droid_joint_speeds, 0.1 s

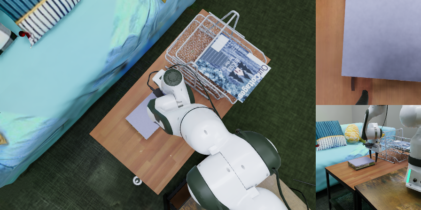R joints -6 48 -9 -107 15 156 -72, 581 -169 33, 0 -2 -100, 100 3 0, 75. Camera 456 31 1168, 12 -10 -99, -70 -71 -1

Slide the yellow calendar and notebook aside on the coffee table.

[0.00, -0.01, -0.01, -0.01, -0.01, 0.00, 0.00, 0.08]
